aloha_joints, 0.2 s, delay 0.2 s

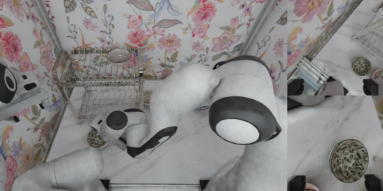R joints 54 19 10 -133 -42 171 -2, 217 230 144, 21 31 -93, 45 81 37, 76. L joints 25 -58 11 -157 9 99 34, 201 470 386, 0 0 -100, 64 -77 0, 78. Camera -129 54 880, 64 0 -77, 0 -100 0
[0.430, -1.020, 0.196, -2.739, 0.165, 1.725, 0.596, 1.00, 0.937, 0.326, 0.180, -2.320, -0.737, 2.980, -0.039, 0.98]

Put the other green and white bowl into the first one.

[0.430, -1.020, 0.196, -2.739, 0.165, 1.725, 0.596, 1.00, 0.948, 0.348, 0.171, -2.290, -0.743, 2.973, -0.032, 1.00]
